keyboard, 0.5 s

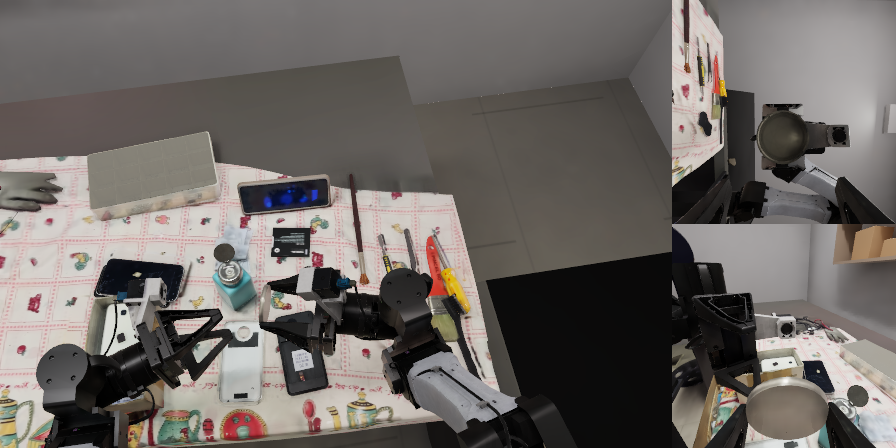R -87 742 273, -99 1 11, 11 2 99, 55. L -158 741 242, 88 0 47, 0 -100 2, 75. Camera 958, 0 88 47, 100 0 0

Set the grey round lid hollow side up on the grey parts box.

R> x5 L> d34 f2 w16 e1 x1
